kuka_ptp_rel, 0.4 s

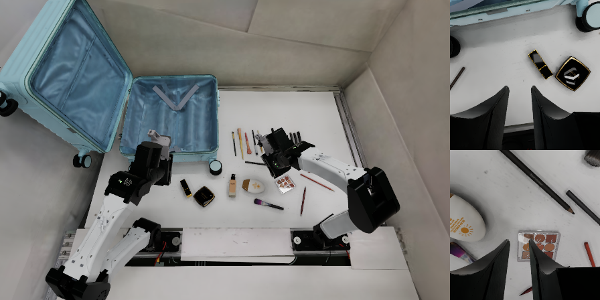R joints 31 85 52 -35 2 -1, 254 -157 71, 33 17 -93, 53 -85 3, 25. L joints -21 45 49 -53 -7 -8, 198 249 188, 65 -11 -75, -17 -98 0, 28. Camera -168 40 965, 51 0 -86, -1 -100 0

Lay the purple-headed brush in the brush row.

R: PTP_REL {A1 5.01, A2 -10.85, A3 -7.98, A4 -3.53, A5 -4.24, A6 -9.33}
R: GRIP(24.9)
L: GRIP(28.5)
